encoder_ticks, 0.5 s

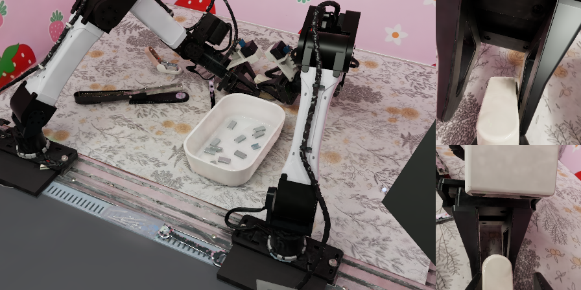R joints 9 131 73 9 -66 -59, 437 -81 49, 12 94 -30, 98 -6 20, 43. L joints -28 139 85 10 48 38, 428 -56 19, 9 -89 -46, -100 -8 -5, 26. Camera -535 -444 795, 65 34 -69, 45 -89 -2
2155,3540,2879,2151,1298,1381,43,1728,3625,3017,2163,2593,2481,26

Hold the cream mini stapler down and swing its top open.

2134,3504,2868,2184,1275,1400,42,1732,3626,3015,2140,2601,2488,0
